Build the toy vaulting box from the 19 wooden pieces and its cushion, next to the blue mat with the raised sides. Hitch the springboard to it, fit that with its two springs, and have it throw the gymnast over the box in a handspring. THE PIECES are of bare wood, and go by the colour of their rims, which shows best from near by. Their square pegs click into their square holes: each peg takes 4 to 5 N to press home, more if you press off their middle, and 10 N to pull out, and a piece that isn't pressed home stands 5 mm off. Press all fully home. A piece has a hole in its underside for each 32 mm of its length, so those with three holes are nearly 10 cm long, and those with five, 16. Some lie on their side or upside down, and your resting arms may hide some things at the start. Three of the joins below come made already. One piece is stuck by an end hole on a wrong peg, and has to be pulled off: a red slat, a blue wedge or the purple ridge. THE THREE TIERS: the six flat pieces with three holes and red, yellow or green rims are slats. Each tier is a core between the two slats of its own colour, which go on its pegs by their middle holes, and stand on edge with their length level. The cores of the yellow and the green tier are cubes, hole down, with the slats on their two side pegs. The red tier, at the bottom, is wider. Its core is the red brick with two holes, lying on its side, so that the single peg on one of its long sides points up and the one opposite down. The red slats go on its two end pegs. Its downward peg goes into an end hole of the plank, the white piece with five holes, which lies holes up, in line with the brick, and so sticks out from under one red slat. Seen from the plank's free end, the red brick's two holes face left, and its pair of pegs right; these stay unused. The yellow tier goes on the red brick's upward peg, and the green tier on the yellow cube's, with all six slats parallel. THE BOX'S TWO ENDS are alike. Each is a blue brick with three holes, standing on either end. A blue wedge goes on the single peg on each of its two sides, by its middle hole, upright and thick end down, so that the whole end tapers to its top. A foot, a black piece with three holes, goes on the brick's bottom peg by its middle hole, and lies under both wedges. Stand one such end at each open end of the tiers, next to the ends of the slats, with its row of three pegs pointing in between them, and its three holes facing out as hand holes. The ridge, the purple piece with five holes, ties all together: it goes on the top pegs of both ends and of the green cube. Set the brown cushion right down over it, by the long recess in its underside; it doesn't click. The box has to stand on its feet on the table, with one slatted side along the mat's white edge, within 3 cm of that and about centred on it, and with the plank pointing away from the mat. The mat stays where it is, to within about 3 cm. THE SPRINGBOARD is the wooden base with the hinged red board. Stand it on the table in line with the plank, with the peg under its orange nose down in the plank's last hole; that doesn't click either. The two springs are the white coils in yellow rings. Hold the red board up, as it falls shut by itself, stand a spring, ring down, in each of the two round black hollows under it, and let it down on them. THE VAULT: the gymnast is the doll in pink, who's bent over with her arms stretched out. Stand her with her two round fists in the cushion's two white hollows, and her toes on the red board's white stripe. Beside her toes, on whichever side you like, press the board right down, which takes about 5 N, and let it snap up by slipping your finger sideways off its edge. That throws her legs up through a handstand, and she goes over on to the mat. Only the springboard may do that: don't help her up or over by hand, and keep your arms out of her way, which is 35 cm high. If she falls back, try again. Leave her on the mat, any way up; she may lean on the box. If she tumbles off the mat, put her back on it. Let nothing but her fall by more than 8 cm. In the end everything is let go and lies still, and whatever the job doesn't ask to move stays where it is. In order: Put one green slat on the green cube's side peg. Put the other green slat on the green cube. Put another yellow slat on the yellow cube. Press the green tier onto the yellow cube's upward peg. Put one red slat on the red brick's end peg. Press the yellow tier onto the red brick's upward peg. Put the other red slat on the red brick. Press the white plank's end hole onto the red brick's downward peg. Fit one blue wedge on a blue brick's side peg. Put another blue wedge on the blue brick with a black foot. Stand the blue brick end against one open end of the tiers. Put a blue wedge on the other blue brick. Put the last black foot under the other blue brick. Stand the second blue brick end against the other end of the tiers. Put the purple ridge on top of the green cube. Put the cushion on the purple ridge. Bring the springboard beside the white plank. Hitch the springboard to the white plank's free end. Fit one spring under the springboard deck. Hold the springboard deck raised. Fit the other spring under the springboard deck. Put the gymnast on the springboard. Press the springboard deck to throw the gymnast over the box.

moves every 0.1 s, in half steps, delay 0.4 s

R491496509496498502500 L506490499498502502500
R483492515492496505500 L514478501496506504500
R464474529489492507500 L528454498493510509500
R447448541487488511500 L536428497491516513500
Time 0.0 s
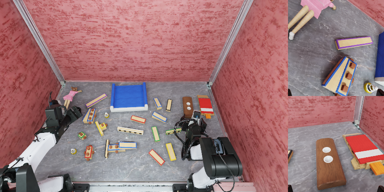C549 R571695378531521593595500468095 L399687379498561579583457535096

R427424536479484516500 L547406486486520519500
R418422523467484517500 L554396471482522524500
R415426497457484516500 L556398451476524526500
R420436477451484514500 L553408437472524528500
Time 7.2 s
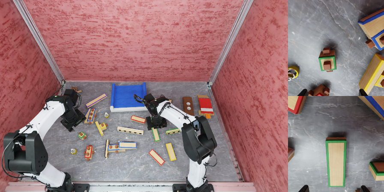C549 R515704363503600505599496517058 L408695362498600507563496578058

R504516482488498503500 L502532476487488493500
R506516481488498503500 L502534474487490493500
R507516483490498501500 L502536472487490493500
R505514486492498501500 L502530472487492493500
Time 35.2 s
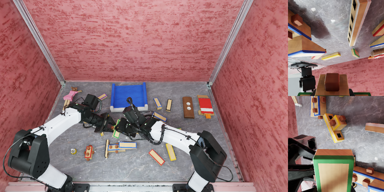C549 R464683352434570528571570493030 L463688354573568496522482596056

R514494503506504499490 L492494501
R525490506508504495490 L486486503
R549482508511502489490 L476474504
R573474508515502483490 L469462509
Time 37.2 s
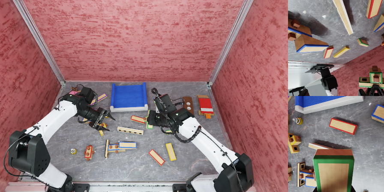C549 R510671359463582544592540502030 L459679355569571492549461578056

R591484464496488472490 L527524530533524509500
R585486463494486474490 L527524530531524507500
R559492465492488479490 L519518529525518506500
R547496464492488483490 L517518529523514506485
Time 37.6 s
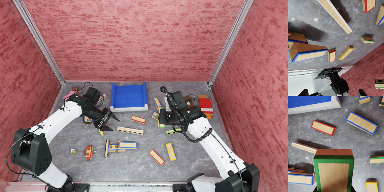C549 R524668358472585545596529505030 L464681355567573492559453565056

R541496464491488485490 L515516529521512506485
R541496464491490487490 L516514527521512506491
R537492467493492489490 L514514525519510506500
R525496468493492491490 L512512527519508506500
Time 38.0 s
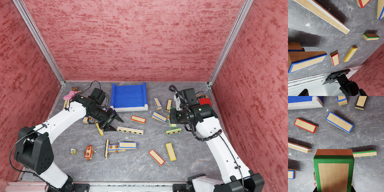C549 R535665357480587544598519507030 L468684356566575492566447554050

R522498470493492493490 L510510527516506505500
R520498472494494495490 L508512527514506505500
R520496474494494495490 L508512525514506505500
R516496473494494495490 L508512525514506505500
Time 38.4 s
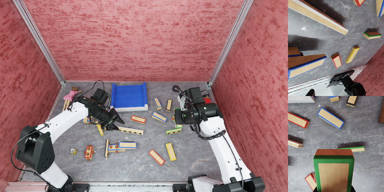C549 R541664355484589542599514509030 L470684356565576493569445547042

R514496473496494496490 L508510523512506505500
R508500475494496499490 L506510524510504505500
R504500476494496499490 L504510524510502505500
R498502478494496501490 L502508526508500505500
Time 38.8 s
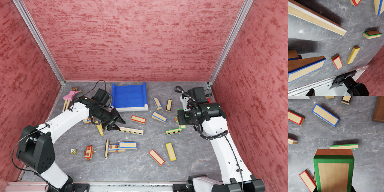C549 R545664354486590542599511510030 L471685356565576493571443542042

R496502480 L502508526508500503500
R496502480 L502508524508500503500
R496502480 L502508524508500503500
R496502480 L502508524508500503500
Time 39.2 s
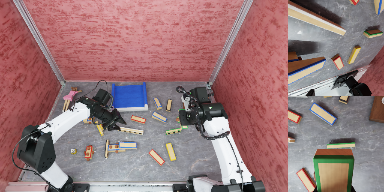C549 R546663353487590541599510511030 L472685356565576493571443541042

R496502480 L502508524508500503500
R496502480 L502508524508500505500
R496502482 L500506520506500503500
R497502488 L502502518506500503500
R497502492 L501502516506500503500
R498504496 L502502518506498503500
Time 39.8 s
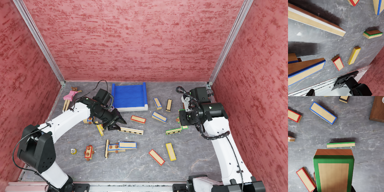C549 R546663352486590540599510511030 L472686357564576494572443540042

R498504496 L501502516506498503500
R498502498 L501502516
R498504498 L501502516
L501502514
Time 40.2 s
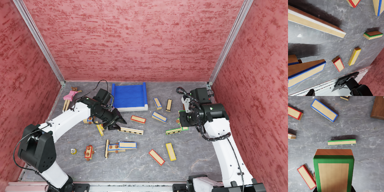C549 R546663351486591540599510512030 L472686358564577494572443540042

L501502514
L501502512
L501502512
L501502510
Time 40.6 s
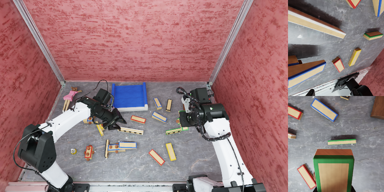C549 R546663351486591540599510512030 L472686358564577495572443539042

L501502510
L501502510
L501502510
L501502510
L501500510
R521496490498498496490 L519506506512512501500
R543490482495496492490 L537510505522524502500
R546488480495496490490 L552514502532534501500
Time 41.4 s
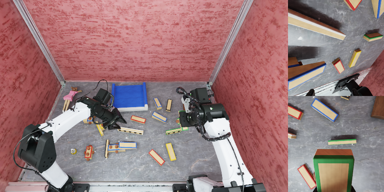C549 R546663351486591540599510512030 L472686359563577496572443539042

R536482481497496492490 L557514505538538501500
R517486489499494494490 L555512509542540500500
R509488491 L553510513542540498500
R504490496 L556510515544540498500
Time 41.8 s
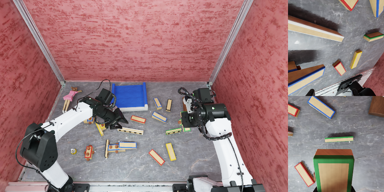C549 R551663349488592537599508511030 L476688359562578496576441528042

R504490498 L556508517546540498500
R504488500 L556508517546540498500
R504488502 L558506519546540498500
R504488502 L558506521548540496500
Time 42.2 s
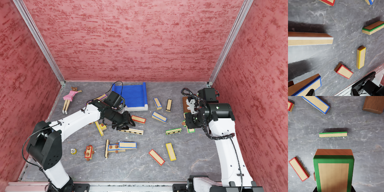C549 R552663348489593536599506514030 L485691358561579497579439501042

R504488502 L558506521548540496500
R504488502 L558506521548540496500
R504490502 L558504523548540496500
R504490502 L560504521548540496500
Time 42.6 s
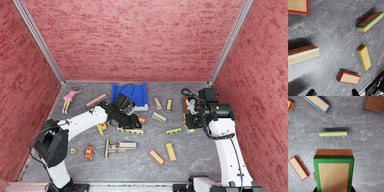C549 R552663348489593535599506514030 L493693359561579499576441474042

R504490502 L560502521550540496500
R504490502 L562504519550540496500
R504490502 L562504519550540496500
R502490502 L562504519550540496500
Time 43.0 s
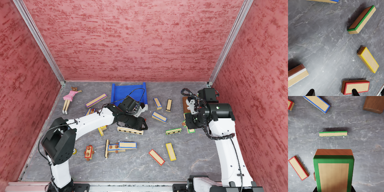C549 R552663348489593535599506515030 L502696360562579502568448448042

R502492502 L564502517550540496500
R500496500 L563502515550538496500
L565502512552538496500
L563506511550538496500
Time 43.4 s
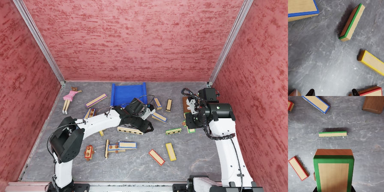C549 R553662348489592536599506514030 L511699361563578505555460426042

L559508511548534494500
L547506514540528495500
L537506515534520493500
L531502515528516494500
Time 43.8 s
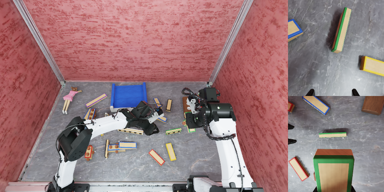C549 R553662348489592537599506514030 L520702361564576507538477411042

L529502514523512492500
L527504512519510492500
L523500510515508493500
L517502511514506495500
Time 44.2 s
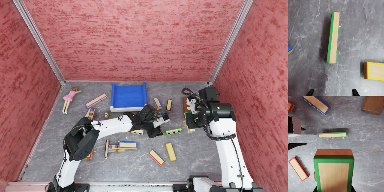C549 R553662348489592537599506514030 L525705361565575510526489404042

L515504509512504495500
L513508509510502495500
L513508507508502495500
L508504505508502495500
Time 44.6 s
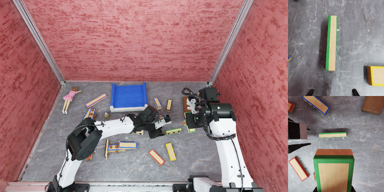C549 R553661348489592537599506514030 L527707361566574511522494403042

L506502505506502496500
L506500505506500496500
L504502504
L504502504
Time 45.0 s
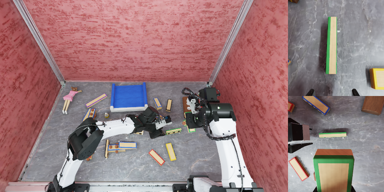C549 R553661348489592537599506514030 L528708362567573512521496402042

L502504502
L502504502
L502504502
L502504502
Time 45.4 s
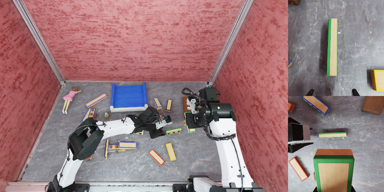C549 R553661348489592537599506514030 L529708362568573512521497402042

L502504502
L502504502
L502504502
L502504502
L500506500
L500506500
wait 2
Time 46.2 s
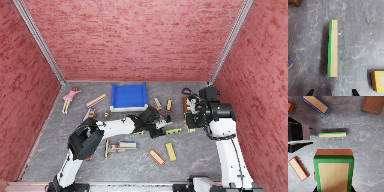C549 R553661348489592537599506514030 L529708362568572513521498402042

hold
hold
L504510502
L510518505
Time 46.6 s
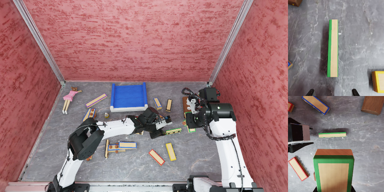C549 R553661348489592537599506514030 L529708362568572513521498402042

L515524507498502502500
L517522509
L523512512
L527504512
L529502510
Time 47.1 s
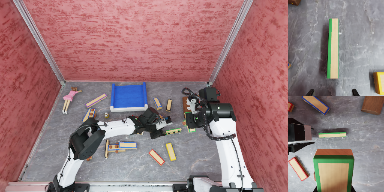C549 R553661348489592537599506514030 L529712362567573512521497402042

L529502510
L525500508
L523494510
L521492510
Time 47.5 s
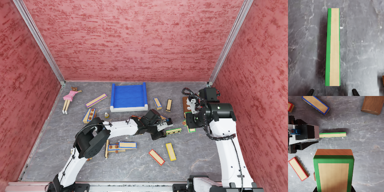C549 R553661348489592537599506514030 L532717363566574511520497402042

L519498510
L517502509
L515502507
L510504505
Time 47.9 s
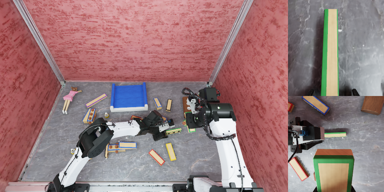C549 R553661348489592537599506514030 L534719363567573512520497402042

L508504503
L504504502
L502506502
L502504502
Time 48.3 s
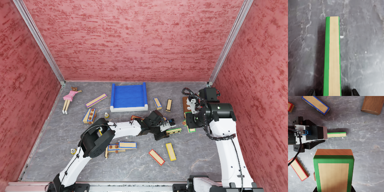C549 R553661348489592537599506514030 L536719364568572512519499402042

L502504500
L502504500
L502504500
L502504500
L502506500
L500504500
L498504500
L496504498
L496504498
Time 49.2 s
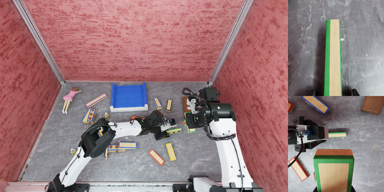C549 R553661348489592537599506514030 L537719365569571513519499402042

L496504498
L496504498
L498504498
L498504498
L498504498
L496504498
L496504498
L498506498
L496504498
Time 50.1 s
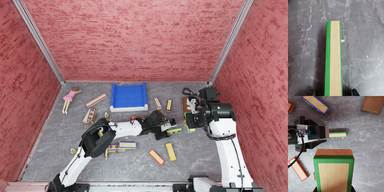C549 R553661348489592537599506514030 L537719365569572513520499402042

L496504498
L496506498
L496504498
L496504498
L496504498
L498504498
L496506498
L496504498
L498504498498498502460
L498504498498500502460
L496506498498500502481
L498504498498500502485
L498504498498500502485
L498504498498500502485
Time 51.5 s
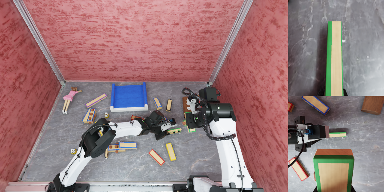C549 R553661348489592537599506514030 L537719365568572513520498402015

L498506498
L498506498
L498504498
L498504498
L498504498
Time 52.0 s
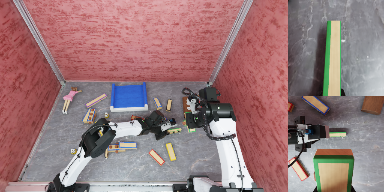C549 R553661348489592537599506514030 L537719365568572513520498402015

L496506498
L498504498
L498504498
L496506498
L498506498
L496506498
L498504498
L498504498
L496506498
L496506498
L496506498
L498506498
L498504498
L496504498
L498504498
L496506498
L496504498
L496504498
L496506498
L496506498
R501492512502502502490 L496492498
R502484524503506506490 L496478498
R500472550505512512490 L494452501
R500468570506518518490 L490424505498496500490
R493476583506522524490 L471408517496488498490
R487480587508526527490 L456392528494482497490
R485482588510526527490 L449378538493478493490
R479486588513526529490 L436380554495470488490
R474492591515528531490 L428392554495466486490
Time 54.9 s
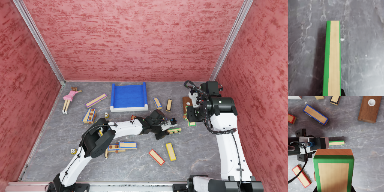C549 R554656356488590541599510507030 L536718364565575511521496402015

R471496583515524531490 L432410546495468488490
R463504579515526533490 L429426538491468489490
R451510579515524537490 L425432539491466489490
R452516568513522533490 L432436532493470489490
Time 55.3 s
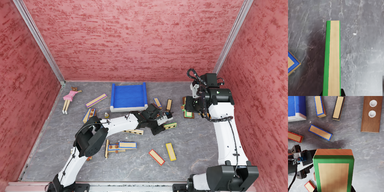C549 R552654367484587546598521494030 L527708370563576515534490407015

R445532559509522535490 L429432534495468488490
R439538555509524539490 L427430534495466486490
R442536547509520535490 L434434528497470486490
R435532538511520539490 L430432526497466486490
